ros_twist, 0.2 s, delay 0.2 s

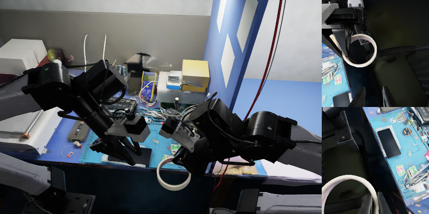R 77 -70 215, 21 61 -76, 94 -33 -1, 10. L 37 33 270, -27 -65 -72, -93 37 1, 28. Camera -245 -62 709, 72 8 -69, 11 -99 0

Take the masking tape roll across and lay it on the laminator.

right_twist: {linear: {x: 0.003, y: 0.009, z: -0.007}, angular: {x: -0.03, y: 0.01, z: -0.01}}
right_gripper: {position: 0.003}
left_twist: {linear: {x: 0.000, y: 0.000, z: 0.000}, angular: {x: 0.00, y: 0.00, z: 0.00}}
left_gripper: {position: 0.028}
